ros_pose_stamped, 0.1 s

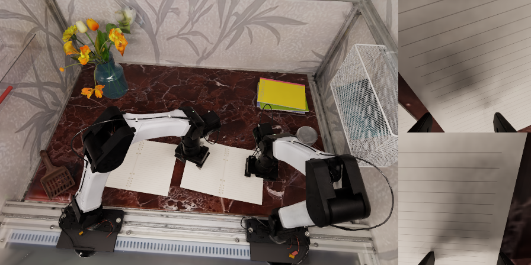R 191 -246 15, 0 6 -100, -11 -99 -6, 62. L 216 -12 40, -11 -5 -99, -38 -92 9, 62. Camera -162 -43 860, 53 2 -85, 6 -100 2
right_pose: {position: {x: 0.1913, y: -0.2464, z: 0.0149}, orientation: {x: -0.998, y: 0.057, z: 0.003, w: 0.029}}
right_gripper: {position: 0.0616}
left_pose: {position: {x: 0.2157, y: -0.0117, z: 0.0399}, orientation: {x: 0.979, y: -0.196, z: -0.048, w: 0.035}}
left_gripper: {position: 0.0622}

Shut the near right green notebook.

right_pose: {position: {x: 0.1944, y: -0.2331, z: 0.0067}, orientation: {x: -0.997, y: 0.057, z: 0.005, w: 0.059}}
right_gripper: {position: 0.0612}
left_pose: {position: {x: 0.2155, y: -0.0281, z: 0.0571}, orientation: {x: 0.975, y: -0.206, z: -0.031, w: 0.072}}
